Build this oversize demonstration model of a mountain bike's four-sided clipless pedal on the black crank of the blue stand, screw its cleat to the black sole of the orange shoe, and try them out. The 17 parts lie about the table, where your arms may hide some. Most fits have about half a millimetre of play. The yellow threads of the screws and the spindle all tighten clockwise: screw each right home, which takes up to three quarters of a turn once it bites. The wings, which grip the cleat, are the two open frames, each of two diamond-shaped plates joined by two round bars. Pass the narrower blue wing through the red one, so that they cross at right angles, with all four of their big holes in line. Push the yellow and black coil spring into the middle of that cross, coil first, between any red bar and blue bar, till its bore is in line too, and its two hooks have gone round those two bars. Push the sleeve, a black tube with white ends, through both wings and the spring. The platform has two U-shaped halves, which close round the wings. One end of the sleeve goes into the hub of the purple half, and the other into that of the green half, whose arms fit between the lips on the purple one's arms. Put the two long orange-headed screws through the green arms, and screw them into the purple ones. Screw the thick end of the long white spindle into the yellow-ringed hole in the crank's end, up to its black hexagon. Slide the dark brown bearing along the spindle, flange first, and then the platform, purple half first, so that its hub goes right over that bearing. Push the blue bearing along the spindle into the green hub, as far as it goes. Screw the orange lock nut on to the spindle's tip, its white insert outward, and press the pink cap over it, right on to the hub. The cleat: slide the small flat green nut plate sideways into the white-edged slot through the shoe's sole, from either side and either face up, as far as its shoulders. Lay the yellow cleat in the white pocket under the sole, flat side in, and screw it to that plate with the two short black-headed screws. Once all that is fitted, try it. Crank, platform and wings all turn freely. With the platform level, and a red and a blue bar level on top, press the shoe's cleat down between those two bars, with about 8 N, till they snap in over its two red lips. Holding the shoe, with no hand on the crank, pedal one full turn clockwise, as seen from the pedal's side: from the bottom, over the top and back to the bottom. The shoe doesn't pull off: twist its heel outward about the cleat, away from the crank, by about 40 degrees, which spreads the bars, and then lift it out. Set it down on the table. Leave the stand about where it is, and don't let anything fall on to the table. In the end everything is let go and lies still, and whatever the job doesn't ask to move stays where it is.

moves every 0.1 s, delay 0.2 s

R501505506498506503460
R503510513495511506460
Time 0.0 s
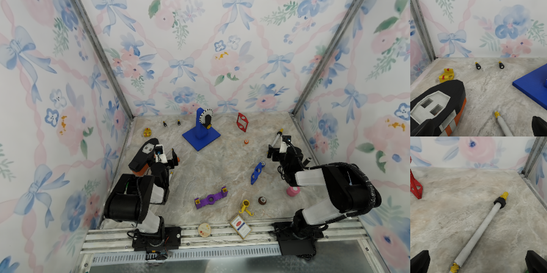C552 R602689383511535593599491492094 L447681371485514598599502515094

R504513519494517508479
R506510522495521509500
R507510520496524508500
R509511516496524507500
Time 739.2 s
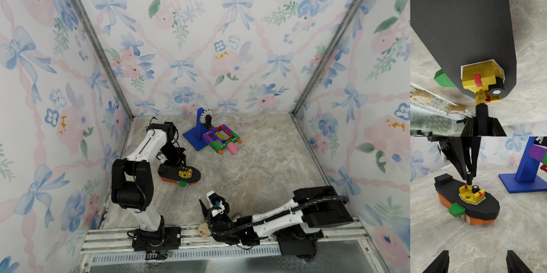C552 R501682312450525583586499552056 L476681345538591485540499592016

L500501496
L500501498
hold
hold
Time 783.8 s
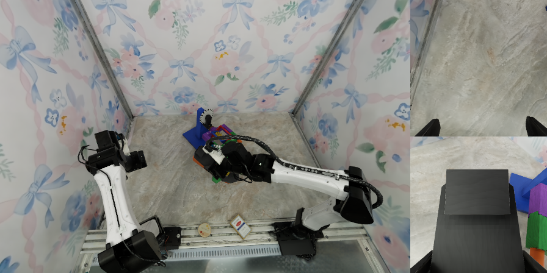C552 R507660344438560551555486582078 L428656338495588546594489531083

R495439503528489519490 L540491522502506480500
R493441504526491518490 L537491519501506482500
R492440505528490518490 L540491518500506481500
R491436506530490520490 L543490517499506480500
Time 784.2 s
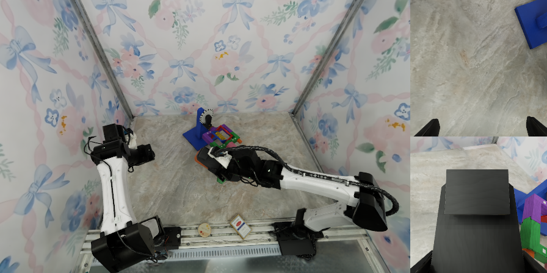C552 R510659342431551552547477585078 L438655345512587548593474525083

R492435505528491520490 L539490515499506482500
R493434503530492520490 L541489513497506481500
R493431502532491520490 L543488512496506480500
R495431502530492520490 L539489510497506482500
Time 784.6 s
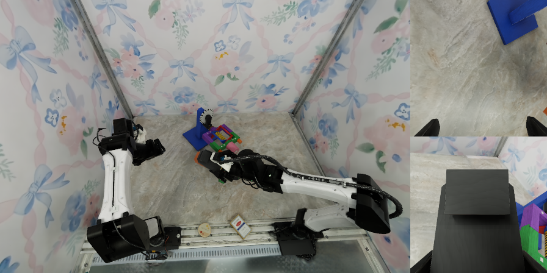C552 R510661343425542552540466585078 L448654350529585545589460520083

R498431501531493520490 L542489508495506481500
R500430499534493520490 L545489507494506480500
R500430498531494520490 L540488507495506482500
R502429496533494520490 L541488505493506481500
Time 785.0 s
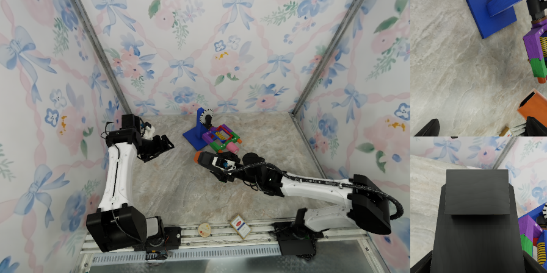C552 R511662342420531551535454582078 L459653353544581539583447517083

R500427498528495520490 L528488504495504486500
R504428495530495520490 L536487504494505484500
R503429496527496519490 L530489502494505487500
R508430492531496519490 L538488500492506484500
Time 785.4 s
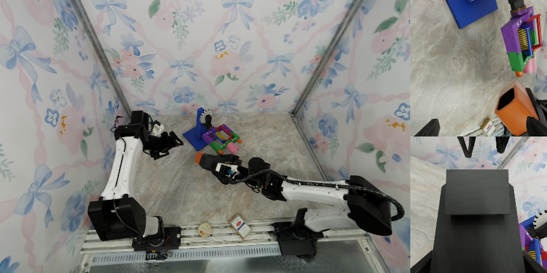C552 R512661341416521551532443576078 L469652354557576532576437516083

R511431490534496519490 L543487500490507482500
R511432491532496519490 L537487499491506484500
R513431488534497519490 L540486498489507483500
R515428485536497519490 L542485496487507483500
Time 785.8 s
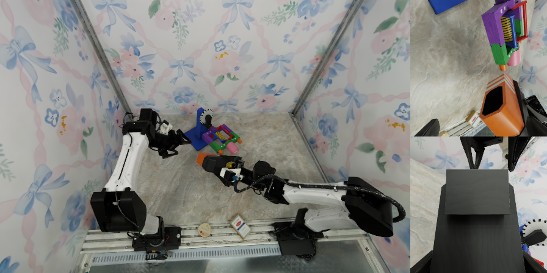C552 R515661340414511549530433568078 L479651355567571523569429517084

R512429487532497519490 L535486496490506486500
R509430490527498518490 L524489496492504489500
R513430488530498519490 L526487494490505488500
R519434482534499518490 L537486493487507485500
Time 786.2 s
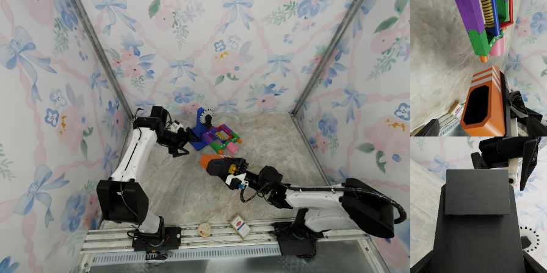C552 R518660337412501547530424557078 L490649354576564512561423520084

R519439483531499517490 L534488494488507487500
R512438487526499517490 L537489490486507486500
R507435492521499517490 L536486491486506487500
R506437494519499517490 L535486492487506487500
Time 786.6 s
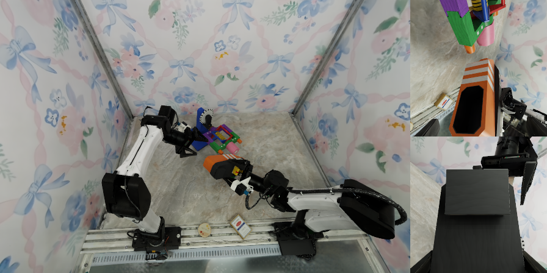C552 R522658334411493545531417547078 L498648352582557502555420524084

R505442495516500516490 L534489493489505489500
R505445496515500515490 L528492495492504490500
R505449496514500514490 L525494496493503492500
R503456497511500512490 L521497496494502493500
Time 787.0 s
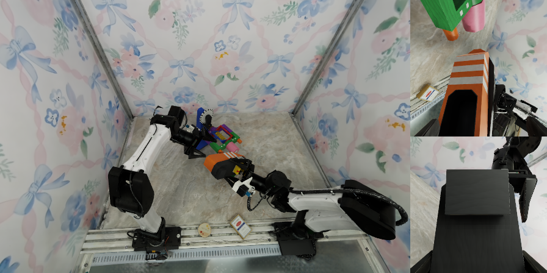C552 R523654334411486544533415541078 L507646350586550492550419530084

R502467498508500510490 L518500497494502494500
R502481499505500506490 L515500497494502495500
R501494500 L514498498495502495500
L514499497495502495500
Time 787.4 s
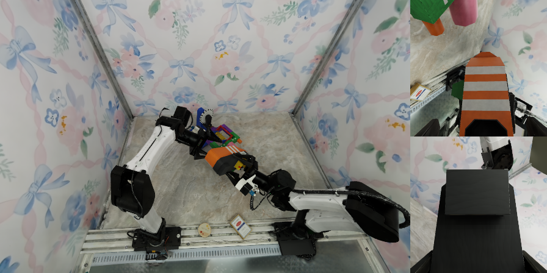C552 R523643333413472542543416533078 L512646349588547489548418532084

R499504501 L514500497495502496500
R499506502 L513501497495502496500
R499506502 L510499498496502496500
R499506502 L507500499496502496500
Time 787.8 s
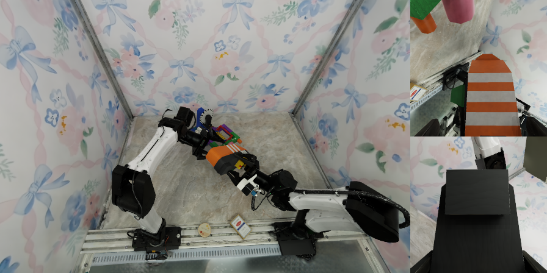C552 R524641332414469541545416532078 L515646348588545488546418533084

R499505501 L505499499497502497500
R499504501 L505500498497502497500
R499504501 L505500498497502497500
R499503500 L505500498497502497500
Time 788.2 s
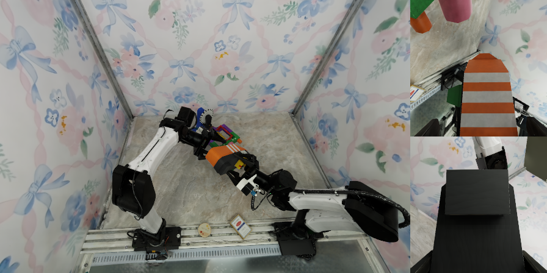C552 R523641333414470541544416532078 L516646349589544488546418534084

R499503500 L504500498497502498500
R500502500 L503501499498502498500
R500502500
R500502500
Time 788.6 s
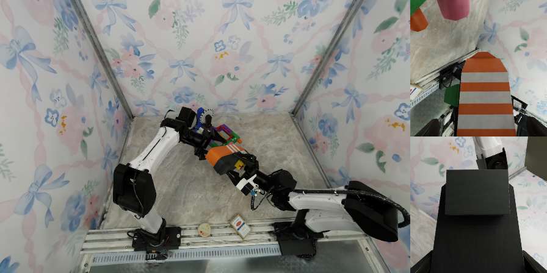C552 R523641333414470541544416532078 L517646348589543486545418535084

L500498499
hold
hold
hold
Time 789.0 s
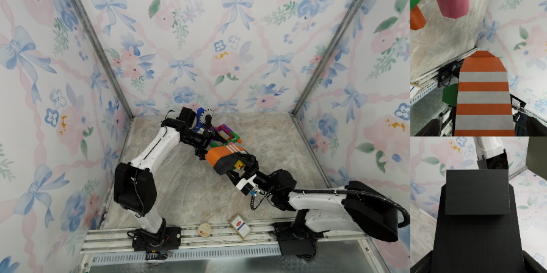C552 R523642333413471541543416532078 L518646348590541485544417535084

hold
hold
L506502499
L512505498502499500500
L516507498
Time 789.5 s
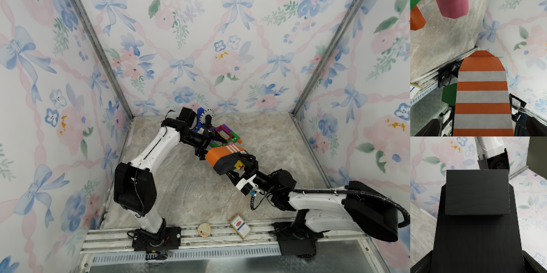C552 R523642333413471541543416533078 L518646348590541485544417535084

L515508500
L509501504503496500500
L507499505503496500500
L506500504503496500500
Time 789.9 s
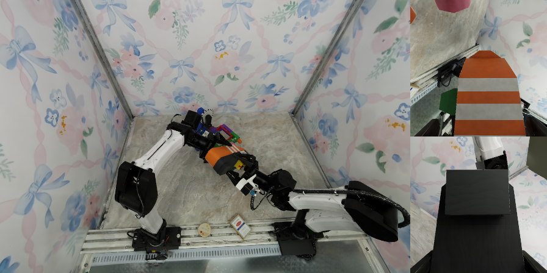C552 R523642333413471541543416533078 L523649346590541482544417535084

L507500502503497501500
L507500501503497501500
L507499502503497501500
L507501502502496501500
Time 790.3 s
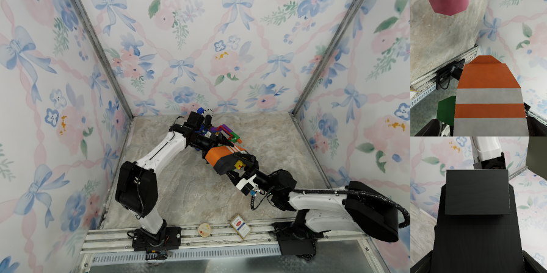C552 R523642333413471541543416532078 L525650346590540483544417535084

L505500503502496501500
L503500503502496501500
L501498503502497501500
L500498502502497501500
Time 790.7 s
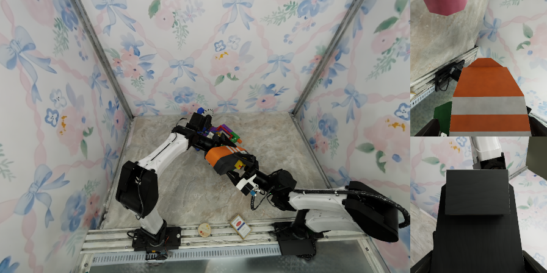C552 R523642333413471541543416532078 L528651346590540483544417535084

L499498502502497501500
L499498502502497501500
L499498501502498500500
L500498501
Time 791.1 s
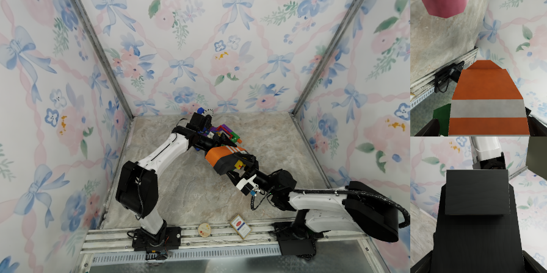C552 R523642333413471541543416532078 L528651347590541485544417535084

L500498500
hold
hold
L500500500500500500460
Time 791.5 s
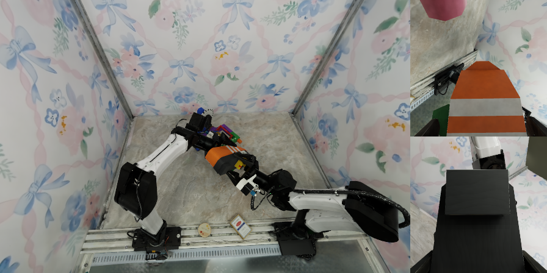C552 R523642333413471541543416532078 L528651347590541487543417535084

L500500500500500500460
L499501499500501500460
R500499502 L500500499501501500460
L500500498500501500460
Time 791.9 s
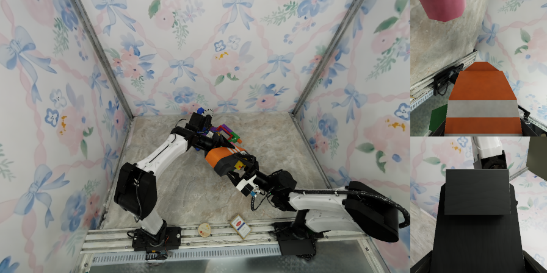C552 R523642332413471540543415532078 L528651347590541487543417535058

L500500499501501500460
hold
hold
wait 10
R500499501499500500516
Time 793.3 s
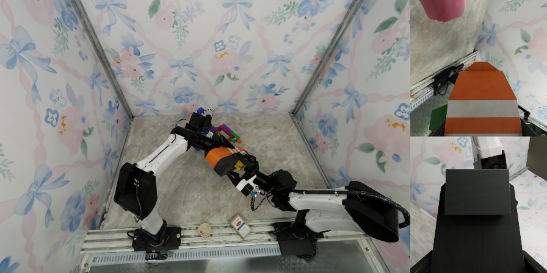C552 R523642332413471540543416532078 L528651347590541487543417535058

R500500501499500500516
R500500501499500500515
R500503500
R500503499 L501498501496498499490
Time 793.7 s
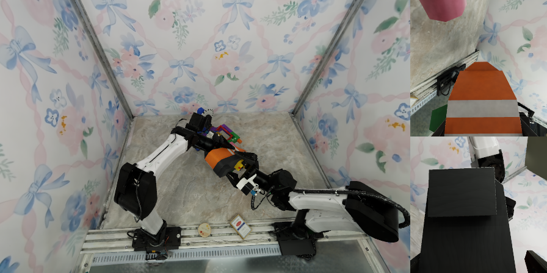C552 R523641333414471541544417533093 L527651347590542487544416531058

R500503499 L501498501496498499490
R510506494 L501498501496498499490
R518509490 L501498501497499499490
R523513486
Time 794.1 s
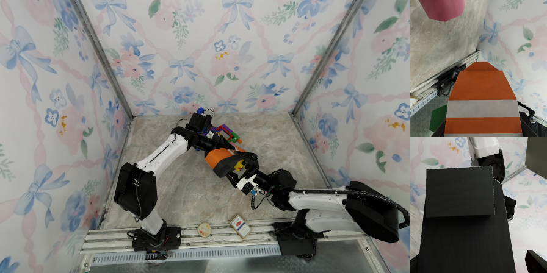C552 R523641333414471541544417534093 L528651347590542487544416532058

R518515489 L497501501
R516516492500501497500 L495502504
R514517493499501496500 L495503504
R515517492499500497500 L496503503
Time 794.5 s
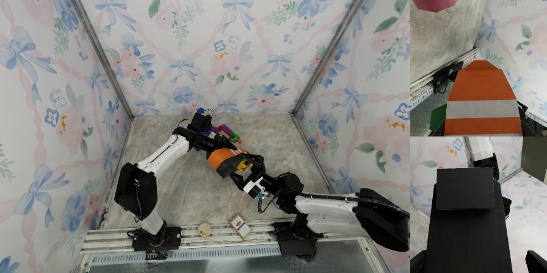C552 R529641330414468540546417532094 L529650345590541485543416533058

R513517493499500497500 L497502502
R509519494498500496500 L500502500
R503533493494498492500 L504496500
R501539494492497490500 L505494499
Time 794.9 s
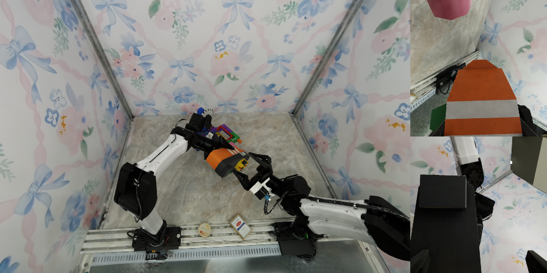C552 R535637329417462541551418527094 L527652346589543486545418535058

R500541495492497489500 L505494500
R497541496491496488500 L504494500
R493542496491496488500 L504494501
R490542497490495487500 L503495500
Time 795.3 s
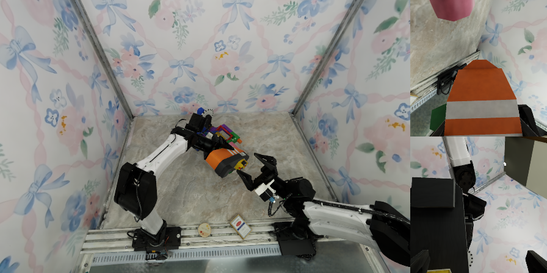C552 R538635328419458542554419524094 L527652347589543487545418535058

R489544498490495487500 L503495500
R489544498490495487500 L502496499
R489543498490495487500 L502496498
R489538499491496489500 L501497499
